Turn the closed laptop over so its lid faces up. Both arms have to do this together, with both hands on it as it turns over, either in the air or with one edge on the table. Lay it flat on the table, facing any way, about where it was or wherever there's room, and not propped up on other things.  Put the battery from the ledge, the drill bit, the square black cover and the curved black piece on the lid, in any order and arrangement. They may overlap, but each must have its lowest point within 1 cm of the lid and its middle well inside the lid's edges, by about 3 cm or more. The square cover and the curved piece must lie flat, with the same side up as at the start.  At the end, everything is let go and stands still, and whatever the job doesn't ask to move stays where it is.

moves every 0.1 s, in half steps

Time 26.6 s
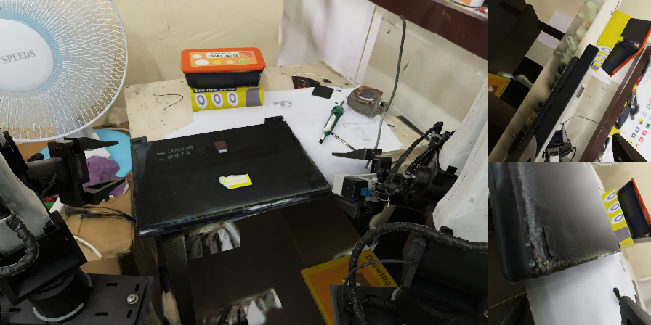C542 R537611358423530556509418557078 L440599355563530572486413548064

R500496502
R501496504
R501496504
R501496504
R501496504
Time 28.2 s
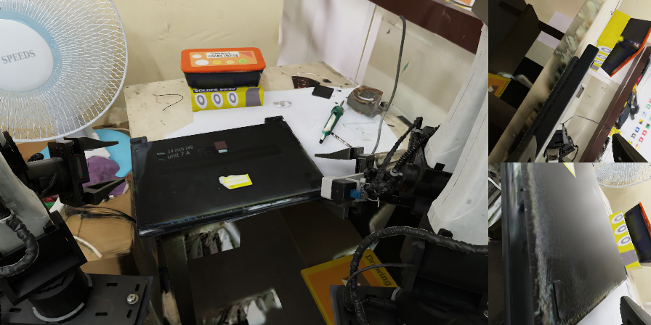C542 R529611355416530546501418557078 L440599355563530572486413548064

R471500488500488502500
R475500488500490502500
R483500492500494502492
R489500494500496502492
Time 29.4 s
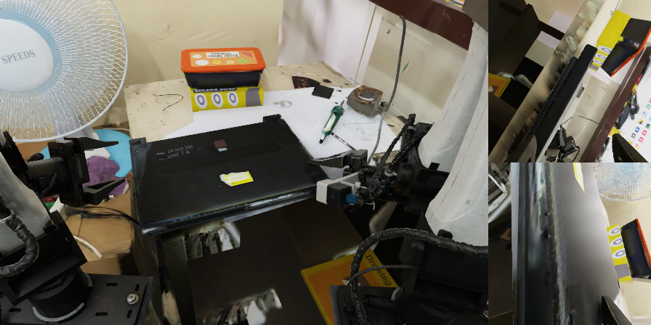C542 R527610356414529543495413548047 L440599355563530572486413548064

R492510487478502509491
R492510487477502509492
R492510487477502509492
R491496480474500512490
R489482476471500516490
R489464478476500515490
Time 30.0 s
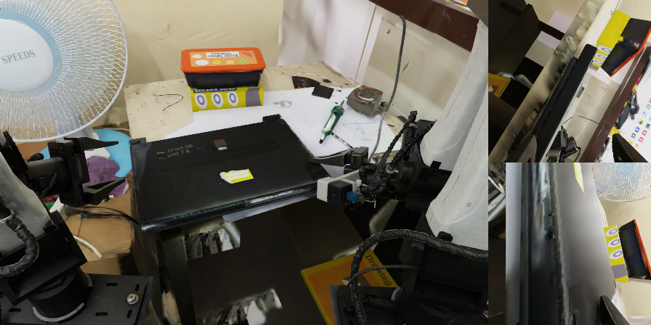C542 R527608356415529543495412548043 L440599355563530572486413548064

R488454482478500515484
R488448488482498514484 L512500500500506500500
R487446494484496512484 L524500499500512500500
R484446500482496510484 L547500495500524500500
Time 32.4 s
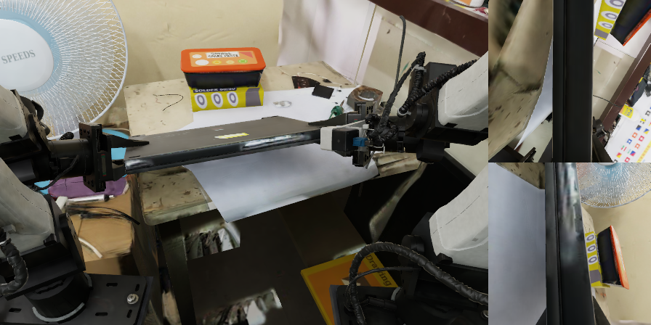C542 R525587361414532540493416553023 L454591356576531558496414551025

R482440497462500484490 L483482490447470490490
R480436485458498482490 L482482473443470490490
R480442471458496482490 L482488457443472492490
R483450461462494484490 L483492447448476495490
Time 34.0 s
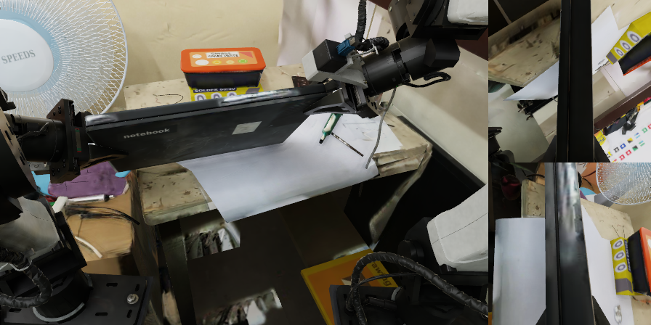C542 R519571354421559519482448584023 L449582344567550555476444580023

R497492475494496499490 L492510485487496504490
R499492476494496499490 L492510487487496504490
R499494478496496501490 L494510489489496505490
R499496480 L493510491489496505490
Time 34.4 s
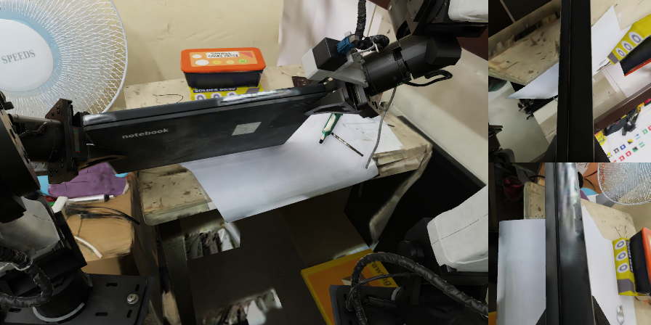C542 R519570353422559518481450584023 L449582343566551555476446580022

R499496482 L493510493492496503490
R498496486 L495510495493496503490
R500498488 L494510497493496503490
R499498490 L494510499493498503490
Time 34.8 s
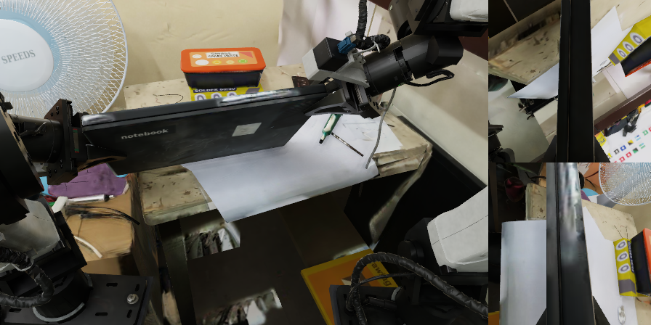C542 R519570352422559518481450585023 L449582343566552554476447581022

R499498490 L494510499493498503490
R497498490 L494510499493498503490
R497498490 L494510499495498503490
R499498490 L494510499495498503490
R499498490 L494510499495498503490
R499498490 L494508499495498503490
R497498490 L494508499
R497498490 L494508499
R499498490 L496508499
R499498490 L496506499
R499498490 L496506499
R497498492 L496508499
R497500492 L496508499
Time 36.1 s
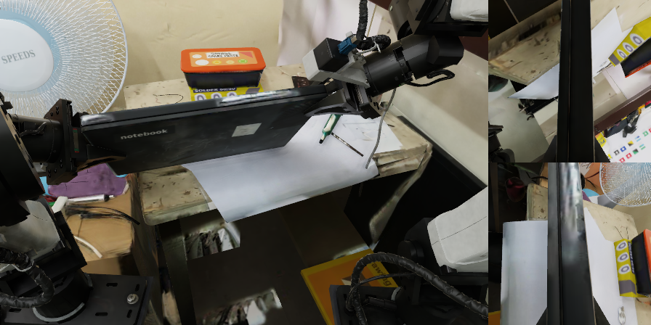C542 R519570352421560517481450584023 L449582343566552554476447581022

R499500492 L496506499
R499500494 L496506499
R499500494 L496506499
R497500492 L496506499
R497500492 L496506499
R490482472482500497490 L486494484483496504490
R482464455467504493490 L479482467469494504490
R476450442453508491490 L470470457459494506490
R473444437445512492490 L466466457456498512490
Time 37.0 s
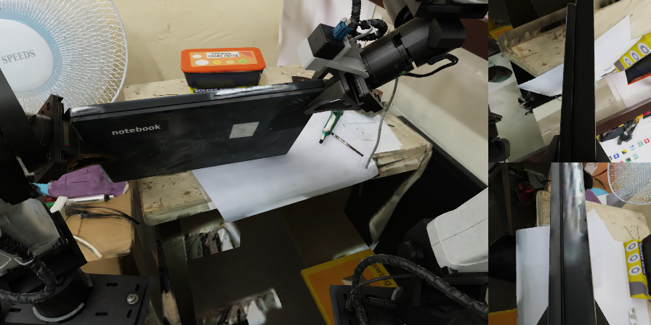C542 R517566348425565511479461590022 L447580339566559547472462588023

R473450450440514493490 L466474471459502516490
R473456462438516497490 L466480485461502521490
R471470490437516499490 L466496509463504517490
R468482514437516501490 L465508529463508517490
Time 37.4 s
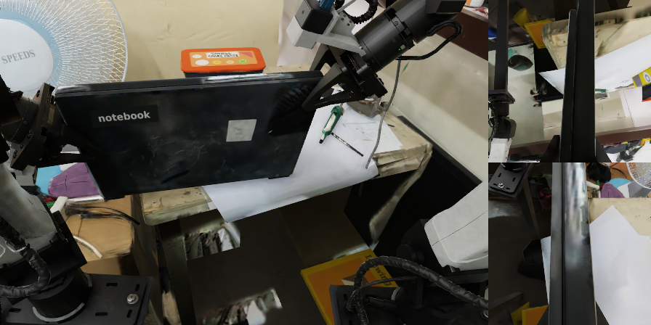C542 R516562345430571498482485597022 L445576335568568529473486595024

R467496536435516505490 L467524546462506513490
R467510546432518508490 L468536552460506510490
R467514546432522521507 L473536547463502505507
R467518544433528529500 L478534541467498501500
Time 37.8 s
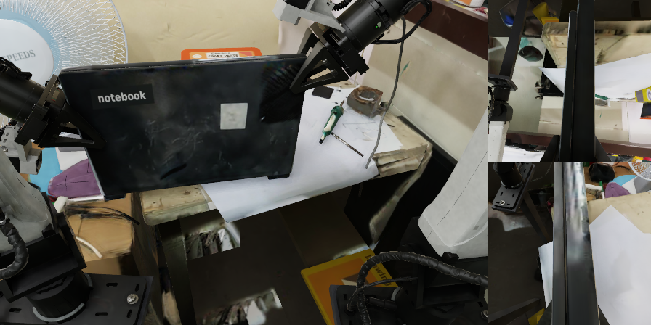C542 R512560355427567488486503599023 L443577343572568514473509596024

R470524542433534533514 L484532538472494500514
R469532544435534531500 L488532539477492495500
R472542557448530527500 L505518551487488480500
R482554582469528520492 L523488576505480464491
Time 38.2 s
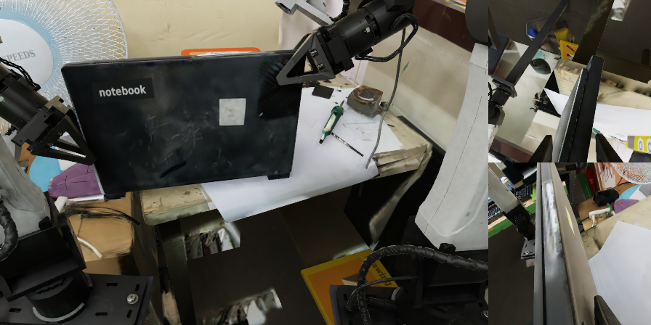C542 R507556360412544481500541591035 L437585342565576496465535587035

R487564593480526515493 L534474588513474453492
R489576593476526511494 L541472595516470446500
R492584584465526505495 L546470600517464438500
R493590576460526500495 L548464602518460434500
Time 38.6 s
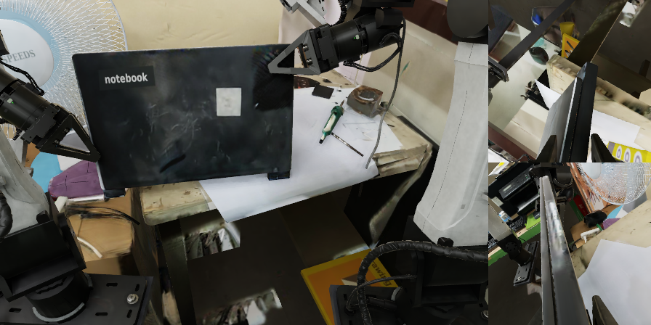C542 R505558373405531490507550586032 L436590347571570494457550576029

R492596568454524495495 L546462602518456434500
R487596563461520492506 L547460598514456433500
R479588562473518494500 L549456582506456430500
R475580559480516495514 L548452574500454429500
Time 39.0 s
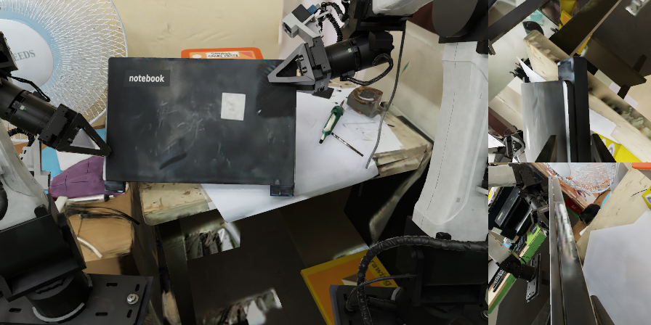C542 R507568382405531494520574565031 L437595354579562501452560564029

R471576559484516498500 L545452567496452429500
R471576559486516498494 L543452567494452430500
R469578558486518500487 L541454565490452432500
R468582556486518502493 L539458564487452434500
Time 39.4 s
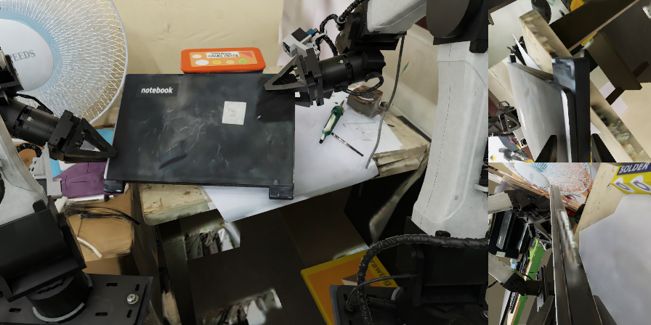C542 R507577389405531500528586542030 L438600356585552504452575546029

R468588556486520502500 L539462564487452437500
R466588556489520505500 L537468564488454442500
R467562550505512505500 L536454562499458449500
R467550550513508506500 L533452565507460452500
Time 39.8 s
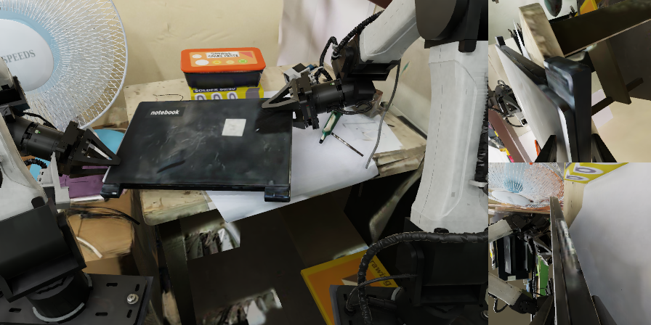C542 R507591393406532505533594512030 L438605356588548504453584526030

R467538550517504508500 L533450565510464457500
R467538548519504509500 L533454565512464457500
R470536542519502507505 L533454565516466458505
R470528538522500503505 L533452565520468458505
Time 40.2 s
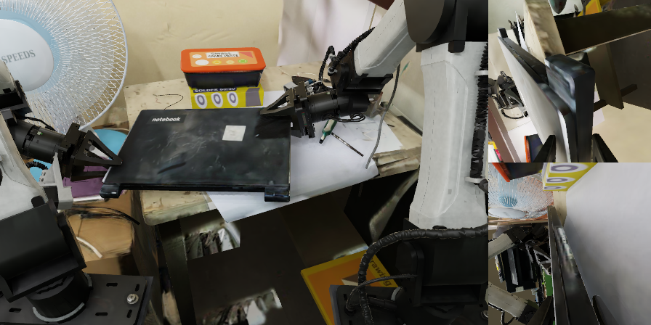C542 R507597396405532507532595499034 L439606356588546504454587515033

R471522536522500501500 L531454565522470461500
R471520534522500499500 L531454565525472463500
R471522534522500499500 L529456565525474463500
R471522532525498497500 L529458567527474464500
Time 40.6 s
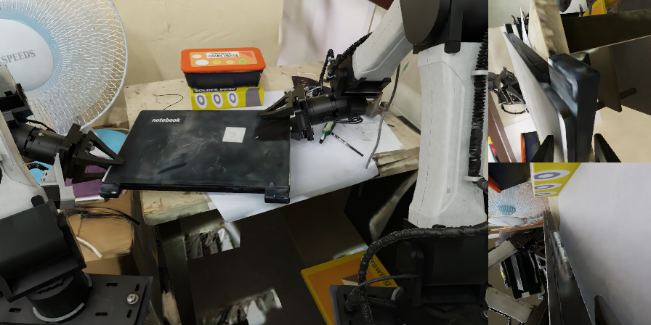C542 R507600397406532508532594491036 L439606356590544504455589509034

R469518536518502488507 L529458567525474463500
R468514538507506479506 L527458568523472463500
R469510536511504481500 L527456568527472466500
R469500536518500488500 L527458568529472468500
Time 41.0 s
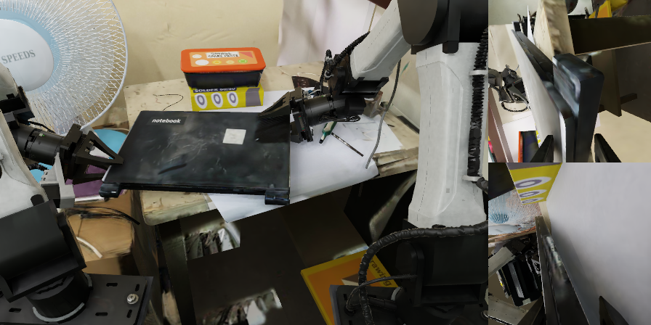C542 R507602398408538509536592484044 L439606356591542502458591505034

R469500534523498491500 L527458568533472470500
R469500534523498491500 L527458568533472468500
R469500534523498491500 L527458568533472470500
R469500534523498491500 L527458568533472470500
R469500534523498491500 L523458566533474470500
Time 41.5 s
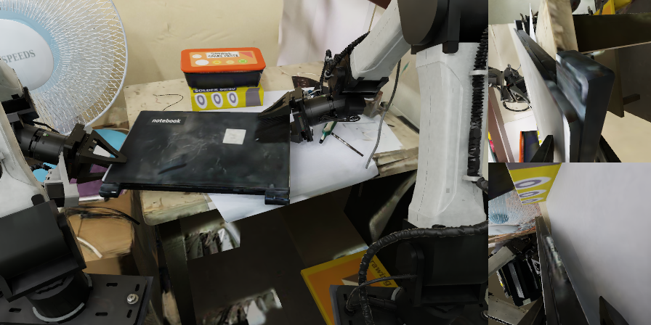C542 R507602398408538509536592483044 L441606358592540502460592505034

R469500534523498491500 L513458563532472474500
R469500534523498491500 L508458558530472476500
R469500534523498491500 L507460551525472477500
R469500534523498491500 L506464545521476481500
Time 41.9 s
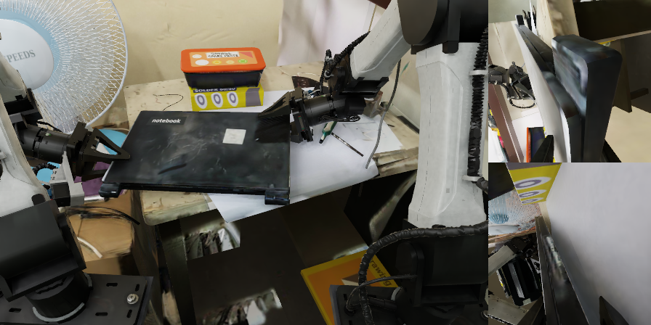C542 R507602398408538509536592483044 L442606359593537505463592510035

R469500534523498491500 L504464545519474480500
R469500534523498491500 L504464543515474480500
R469500534524498489500 L504464543513474482500
R469500534524498489500 L504464543509474481500
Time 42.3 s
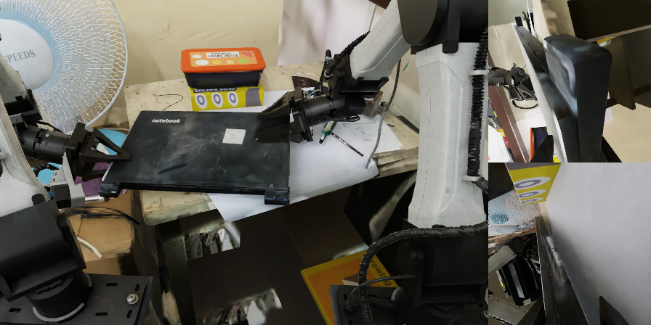C542 R507602398408538509536592483044 L442607360593537506463592514035

R469500534525498492500 L504464541509474481500
R471500534525498492500 L504464541507474481500
R473500533525498492500 L507464537507476483500
R475500531525498492500 L509464536505478482500
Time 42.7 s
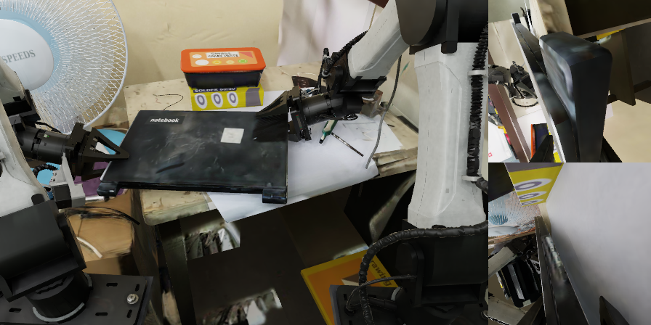C542 R506602398408538509536591483044 L441607360593536509463592515035

R477500531525498492500 L509464534503478482500
R477500531525498492500 L509464534503478482500
R477500531525498492500 L509464534503478482500
R477500531525498492500 L509464534503478482500
R477500531525498492500 L509464534503478482500
R477500531525498492500 L509464534503478482500
R477500531525498492500 L509464534503478482500
R477500531525498492500 L509464534503478482500
R477500531525498492500 L509464534503478482500
R500500500500500500500 L500500500500500500500
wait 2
R497502506506500499500
R499502508507500497500
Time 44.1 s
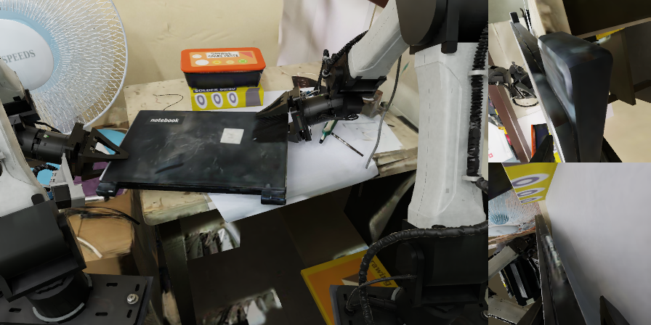C542 R506602397408538508536591480045 L441607360593537509462591516035

R499502508507500497500
R501498508507500495507 L500494502498498498507
R505496509507502493507 L496492501498496498507
R514496512508504487507 L488492502500494500509
R525500512507506479500 L479494503500492502506
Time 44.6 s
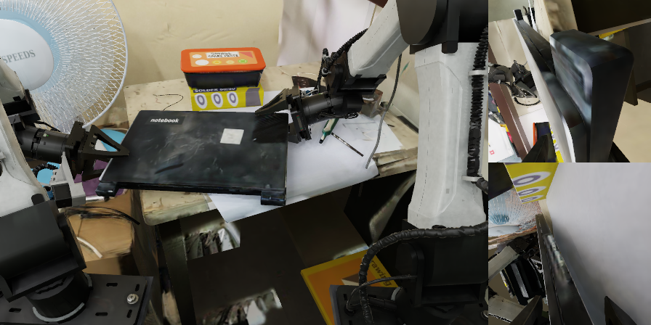C542 R506602397408539507536591479053 L441606360593535509464592515045

R536502515507508469500 L469496504500490502500
R550504519510510461500 L457498504501488504500
R561504525512510457500 L451500505501484504500
R573506529514512456500 L451504503501486504500
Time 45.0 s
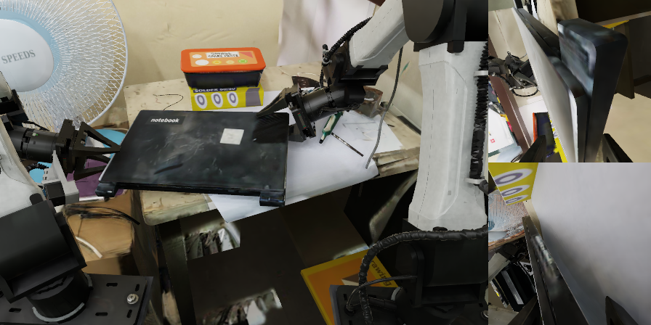C542 R508603395414550506547584472054 L437604361593534515464593512047

R576502531516510458500 L457506502501488506500
R582500536518510460500 L459508502501490506500
R583492540520512456500 L464498499505492509500
R576484545527512453500 L466486497508494513500
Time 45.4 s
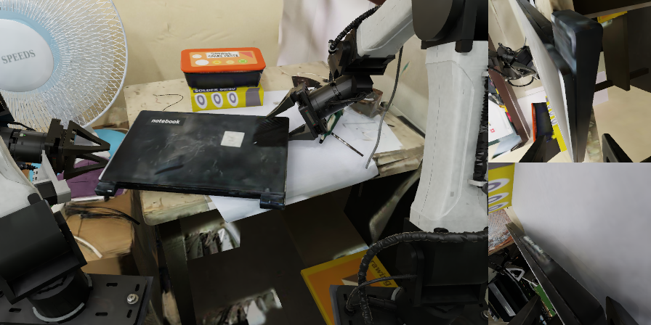C542 R515605394422563505558574466054 L433604361592534521463592511047

R573474555532514446500 L467470493512494518500
R572464563534514444500 L465456491517494525500
R569450583540512443500 L467452487516494527500
R572460593542512435500 L473460480513496524500
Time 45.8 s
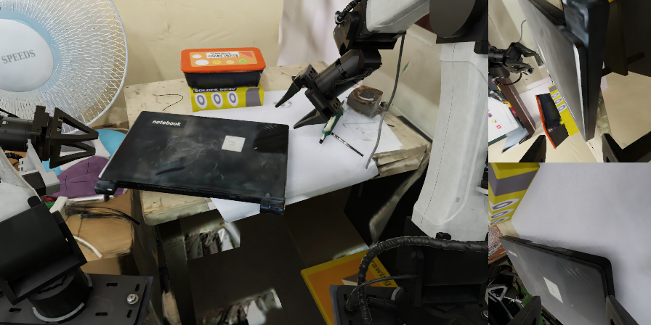C542 R521597399436576514569564468055 L429596361588539528456588517047

R577484596536512430506 L481484479504498517500
R585500597533514428506 L489502480498500512500
R595504611533514426509 L492510483497502510500
R602512620533514426506 L492512483496504512500
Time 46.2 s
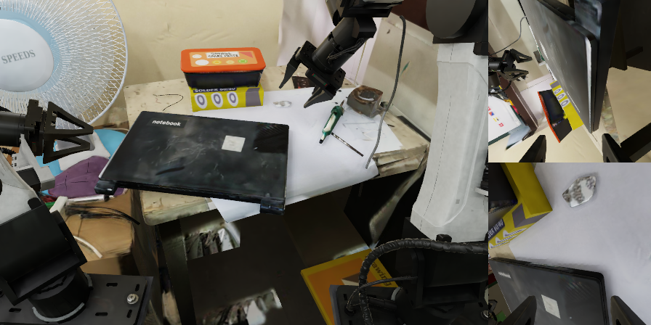C542 R526590408456587524582549471064 L428594361587540531454587518047

R603530628529514427507 L492512485498504512500
R605546626524514429500 L492512485498504512500
R596550607521512436500 L492510489499502510500
R596548607521512438500 L491508495501502510500
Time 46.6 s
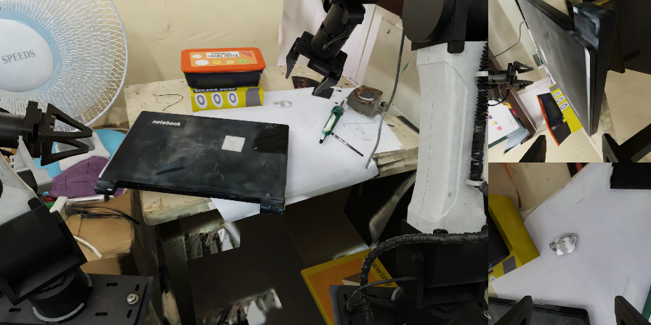C542 R533592421476592530589533469069 L428594359586542529452586517047

R596542609523510439500 L492508499501500508500
R594540619525508441500 L494508501
R584538593521506451500 L495506503
R583542581519506452500 L497504504
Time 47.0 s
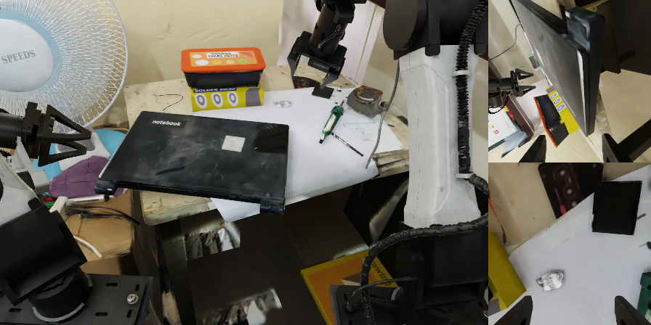C542 R538595430491593535592522466069 L427595359585544528450585517047

R580540574516504456500
R579540580518504456500
R576540576518504458500
R575540567516504460500
